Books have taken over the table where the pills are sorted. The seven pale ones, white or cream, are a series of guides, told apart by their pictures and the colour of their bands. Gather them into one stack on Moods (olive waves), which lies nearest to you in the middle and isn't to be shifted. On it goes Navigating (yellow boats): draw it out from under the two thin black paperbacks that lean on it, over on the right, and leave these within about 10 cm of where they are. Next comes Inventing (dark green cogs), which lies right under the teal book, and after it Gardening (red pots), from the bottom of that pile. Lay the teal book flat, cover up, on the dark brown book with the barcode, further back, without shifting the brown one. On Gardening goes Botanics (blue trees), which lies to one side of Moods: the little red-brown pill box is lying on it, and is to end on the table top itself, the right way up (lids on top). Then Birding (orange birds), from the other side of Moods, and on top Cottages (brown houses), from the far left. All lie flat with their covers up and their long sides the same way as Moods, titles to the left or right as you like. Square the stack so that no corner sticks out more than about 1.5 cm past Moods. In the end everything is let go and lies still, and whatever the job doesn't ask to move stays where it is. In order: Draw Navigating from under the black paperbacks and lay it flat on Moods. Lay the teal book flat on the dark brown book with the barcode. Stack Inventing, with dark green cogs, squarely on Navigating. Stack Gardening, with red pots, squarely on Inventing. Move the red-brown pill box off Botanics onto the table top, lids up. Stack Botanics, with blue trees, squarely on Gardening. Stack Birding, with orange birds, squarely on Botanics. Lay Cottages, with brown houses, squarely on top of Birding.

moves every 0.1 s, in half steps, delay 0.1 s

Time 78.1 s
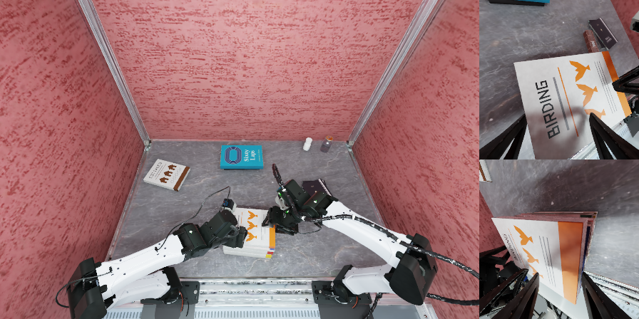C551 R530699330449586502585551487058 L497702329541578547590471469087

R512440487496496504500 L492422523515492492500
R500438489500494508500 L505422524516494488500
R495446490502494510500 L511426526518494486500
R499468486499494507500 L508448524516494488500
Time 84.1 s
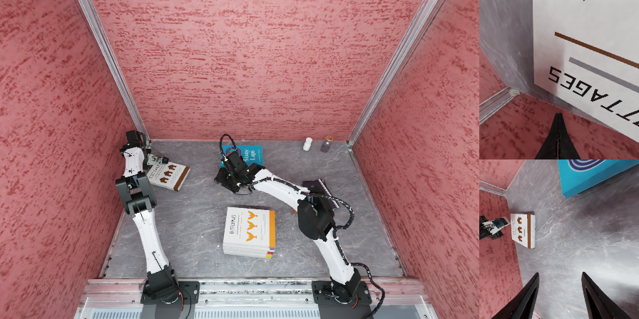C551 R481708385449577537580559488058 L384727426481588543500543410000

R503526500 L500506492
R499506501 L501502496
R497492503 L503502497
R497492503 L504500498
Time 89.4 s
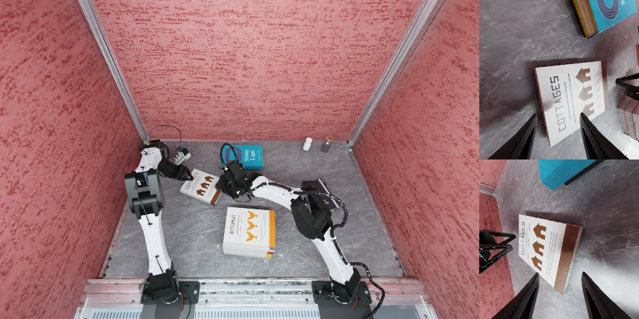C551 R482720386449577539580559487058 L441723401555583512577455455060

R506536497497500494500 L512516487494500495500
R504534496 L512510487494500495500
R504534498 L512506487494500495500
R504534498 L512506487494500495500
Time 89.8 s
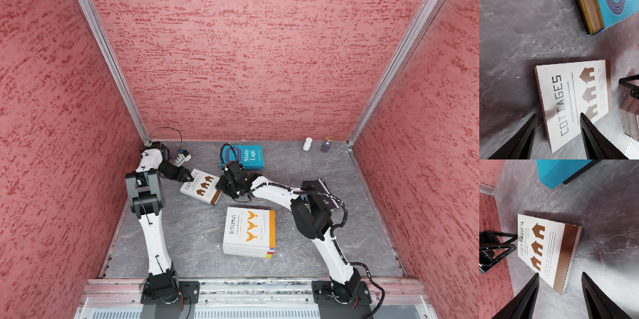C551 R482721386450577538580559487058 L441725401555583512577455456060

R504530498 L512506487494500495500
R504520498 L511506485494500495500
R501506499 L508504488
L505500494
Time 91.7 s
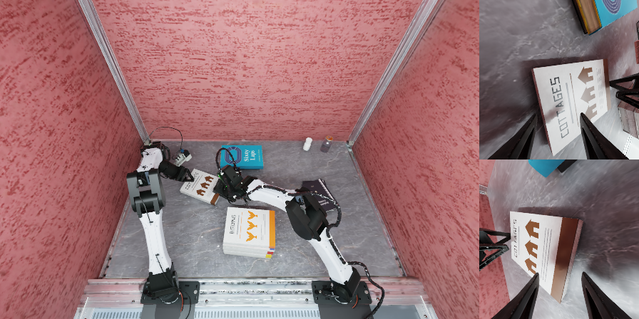C551 R478725384452578539581557485058 L441726401558581509575452454060

R486526515497506500500 L508522497
R478522521 L515522492
R474520522 L518514492
R467512518503502508500 L529508483496504496500
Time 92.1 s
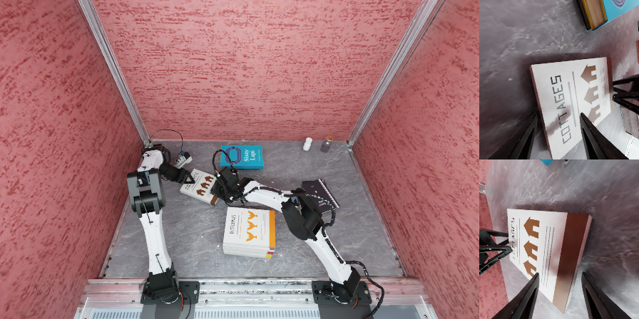C551 R475727385452578541580558485057 L442729400559580510574452454060

R459504512505498515500 L543508471487506491500
R444488511511494526500 L558504461478508485500
R427472512517492535500 L574498449474510478500
R430450512516492533500 L573492447471510479500
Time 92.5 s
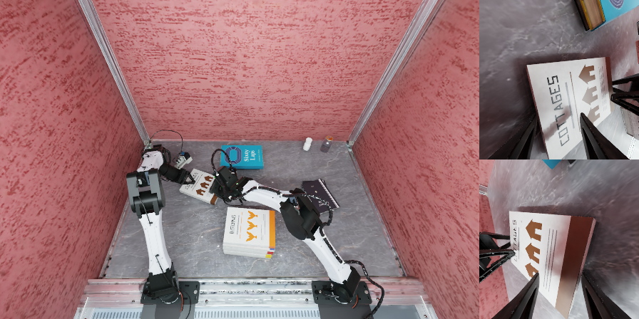C551 R474727386452577541580558484057 L442729400559580511574452453061

R434426510513492531500 L573484447471510479500
R437384507516490533500 L578452441472508477500
R439342504519488536500 L585418437472506474500
R449316494517486535500 L593382428472504474500
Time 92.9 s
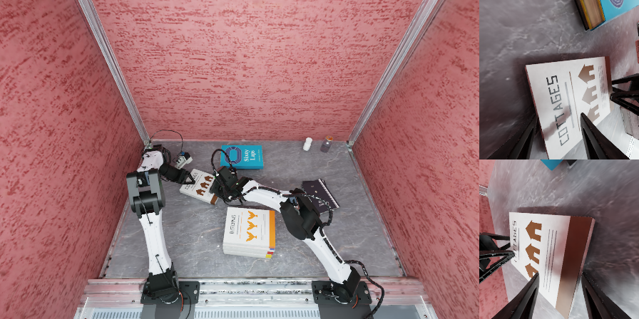C551 R475727386453578541580557484057 L443728399559580510574451454061

R458288483517486535500 L599348422473504476500
R461252478520484540500 L599320422481504477500
R458224478523484546500 L593308425486502479500
R457212479526482548500 L585314428489500479500
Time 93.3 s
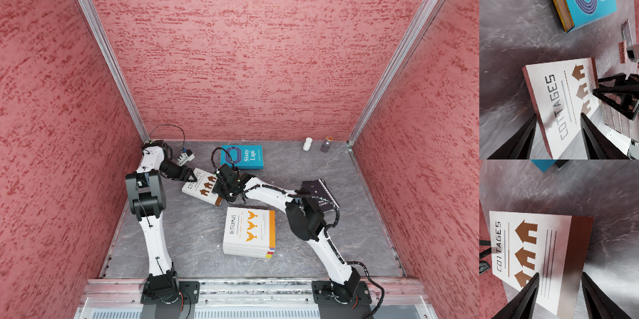C551 R480721381458583537584551482058 L448714394560580506574448457061

R455218478525482547500 L582324429488500478500
R462234468525478547500 L587344425488498478500
R468250457525476547500 L596358419488498478500
R487274437528470550500 L613386406493494478500
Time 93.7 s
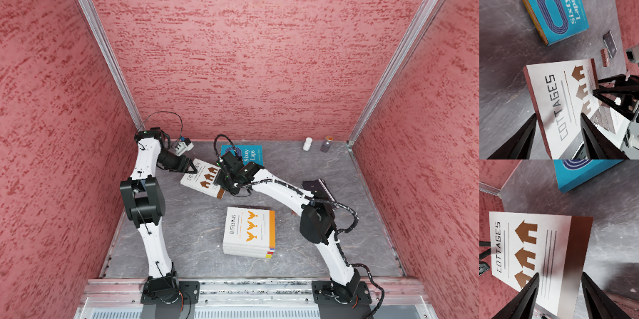C551 R484700378456582537584552484058 L451693389559580510576450459061

R497290424529468554500 L624404397498492479500
R510326406528464553500 L633432378498492479500
R509352408528464553500 L632448385502490480500
R506374408526464551500 L625462390502488480500
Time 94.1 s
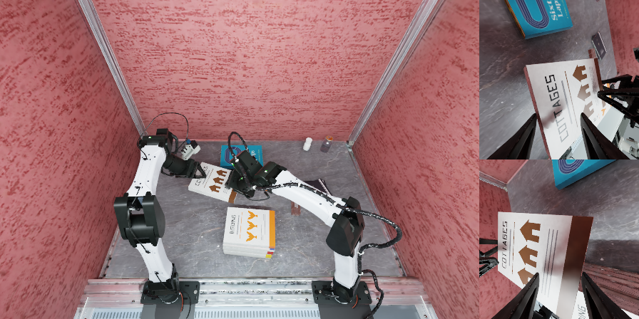C551 R497687364454582534585552489058 L464684374559580513578448464061

R505386409523464551500 L620466396503486481500
R506392408522466550500 L617462402506486481500
R510396406520466549500 L618458407509484481500
R510398406520466549500 L618452416512484478500
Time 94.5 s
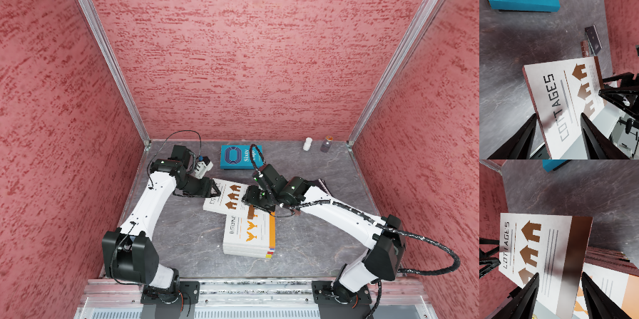C551 R515686345451582529585552497058 L481684352557580516581448471061

R512402407519466547500 L621446421515484475500
R498412422520468549500 L618454437519490471500
R485424437522470550500 L614462447521498468500
R456446468519476550500 L591484478521504468500
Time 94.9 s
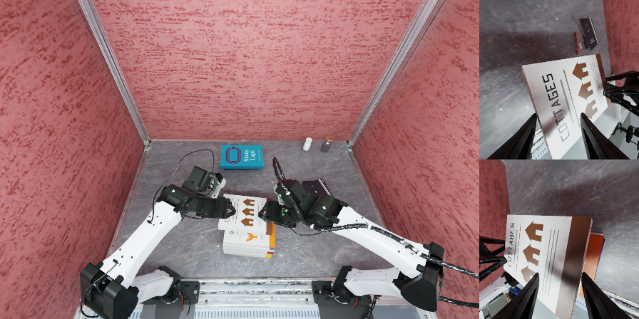C551 R527685333447580528584554504058 L492685336556581520582449475061

R436462493518480549500 L572494504523510469500
R421460509516482547500 L556488524523508469500
R421454512516484545500 L552474529524510471500
R428442507513484542500 L549460526523510472500
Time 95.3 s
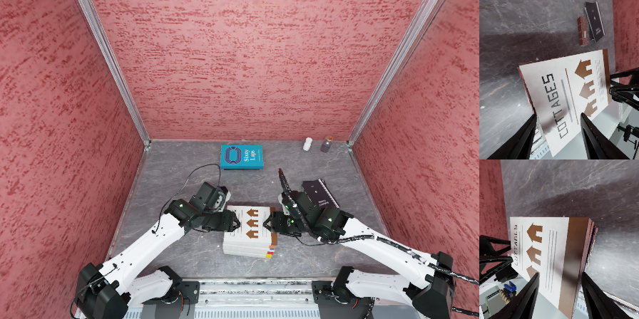C551 R530693329446580526584555505058 L495694331555582517583449477061

R432440506512486538500 L546460523519510477500
R448456504507490528500 L532472524516506485500
R463472502504492520500 L520482526515500492500
R481486497500494511500 L504492525514498499500
R500500494497498503500 L488500525513494507500
R512494490496498502500 L476494524510496507500
R526488486494498500500 L464486521509496508500
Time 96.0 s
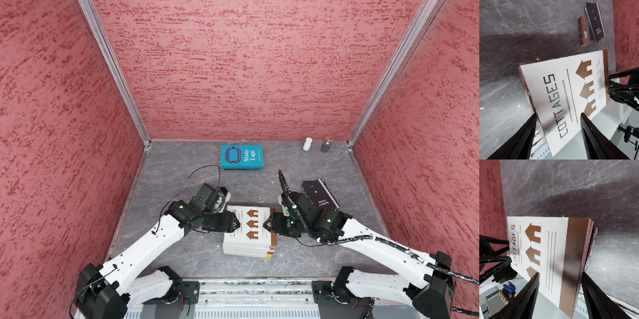C551 R530694329446580526584554506058 L495695331555582518583449477061

R521460489497498503500 L470460524512496505500
R513440495497498506500 L487432526516496501500
R501444496497498506500 L500430527518498498500
R497456497499498507500 L501446525517498496500
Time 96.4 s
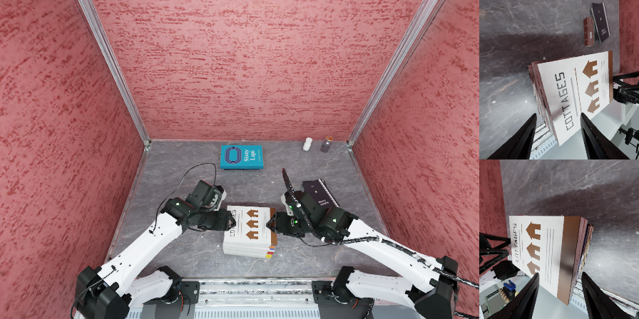C551 R532690328446580526583555506058 L491692332552583519585451479061

R501480493 L497474519511498500500
R502488491 L496480516511498500500
R501488493 L498478520513498501500
R500486494 L498478520514498499500
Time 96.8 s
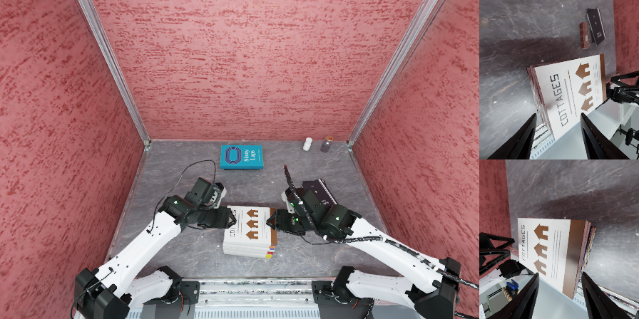C551 R532688328445579527583555506058 L491690332553583519585451478061

R498484496 L498478520513498498500
R499486499 L498482517511498500500
R499490499 L501486514508498500500
R500496500 L502490510507500498500
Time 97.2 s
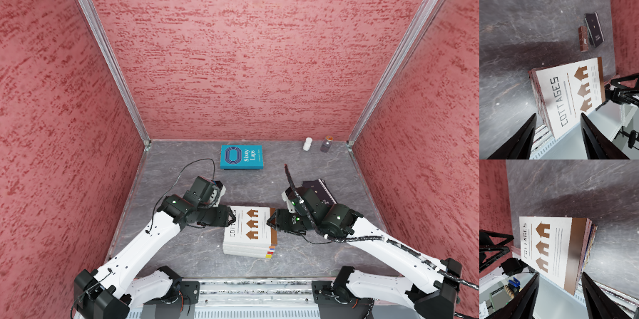C551 R532687328444579525582556506058 L491688334553582522585452477061

L503496506
L503498503
hold
hold
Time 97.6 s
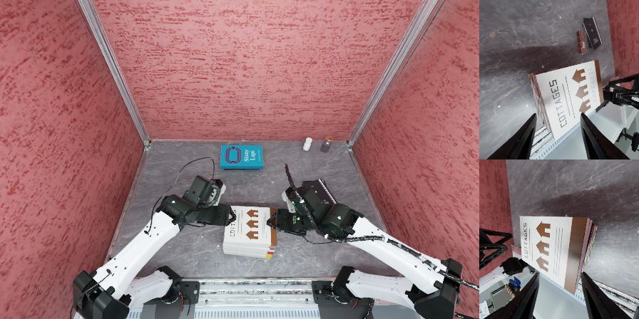C551 R532686328444579525582557506058 L491687335553581524584452476061

hold
L499504499
L499504499
L499504499
L500504497
L500504497
L500504497
R517498494500496497500 L485502486494506503500
R533496484497492494500 L469500477493510505500
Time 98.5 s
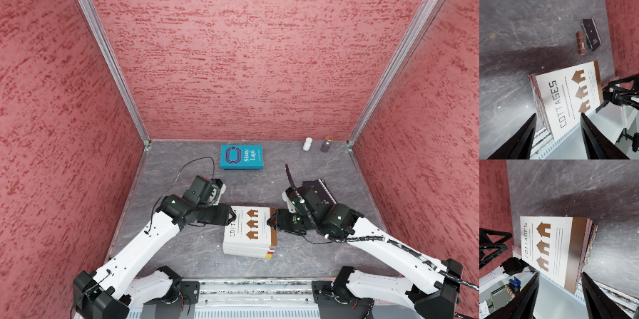C551 R532686328444579525582557506058 L491687335553581525584452475061

R563486479494488495500 L442486471492514503500
R582476472494486495500 L423470465493516502500
R591470475493488496500 L415454471496514499500
R591468475494488497500 L418448474497512497500
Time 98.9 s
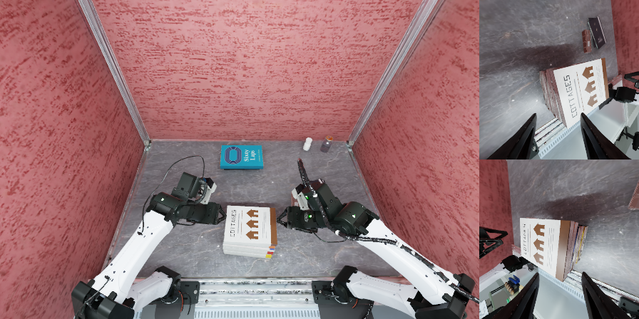C551 R544680328444578526582557507058 L478684335551582525585454476061

R572478484494494497500 L437458480497508497500
R551486492496498499500 L454468488497504497500
R522500488493494499500 L481484485493506496500
R505506486493492499500 L498494485493506496500
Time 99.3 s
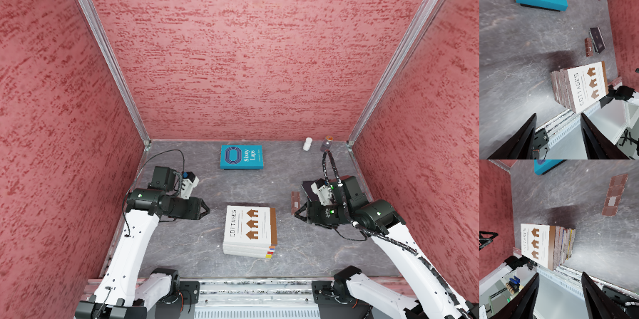C551 R554675330445578530582557505058 L468678336551581528586455477061

R498508485492492500500 L508496483493508496500
R497508486492494500500 L509496484493506496500
R497508489492496500500 L509496487493504496500
R497508492494498500500 L509494487493504496500
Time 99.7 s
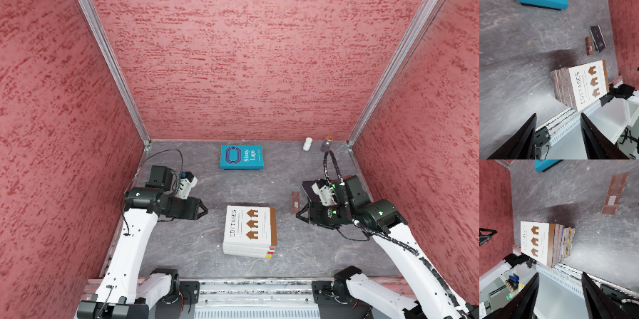C551 R555675329444578528582556507058 L467678336551582527586455476061

R497508494494498500500 L508494491494502495500
R498508496 L505496494
R497506497 L504500496
R499506499
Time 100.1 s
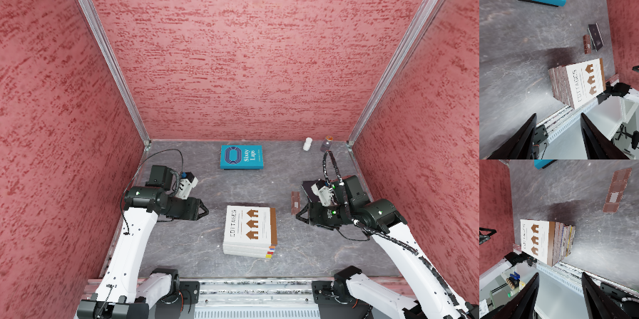C551 R555676328444578526582557507058 L468677335553581525585452476061

R499504499
hold
hold
hold
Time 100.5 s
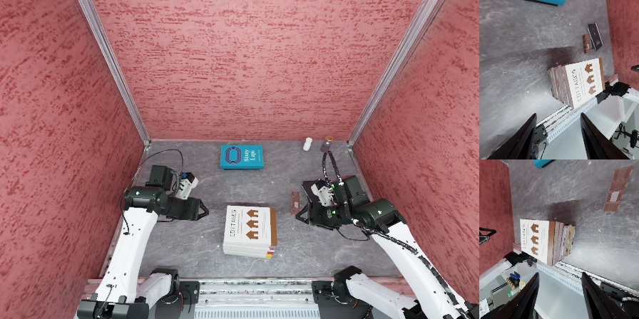C551 R555676328444579525582557506058 L468677334553581524584452476061

hold
hold
hold
hold
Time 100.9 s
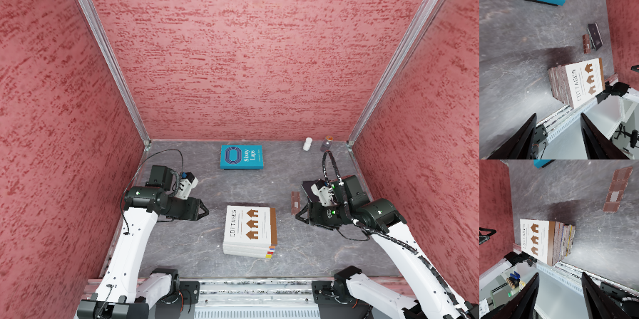C551 R555676328444579525582557506058 L468677334553581524584452476061

hold
hold
hold
hold
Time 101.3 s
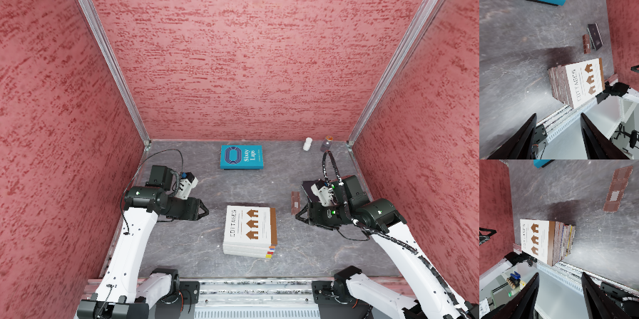C551 R555676328444579525582557506058 L468677334553581524584452477061

done
